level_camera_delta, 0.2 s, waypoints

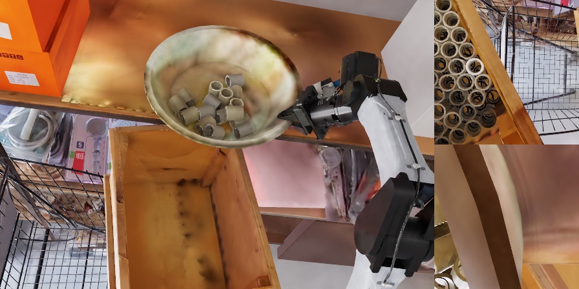R 261 660 520, -56 76 33, 65 65 -40, 14. L -358 530 235, -1 90 43, 100 -2 6, 92. Camera 720, 14 83 54, 99 -16 0

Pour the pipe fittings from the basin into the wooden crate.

R507460488505497498486 L500500500500500500500
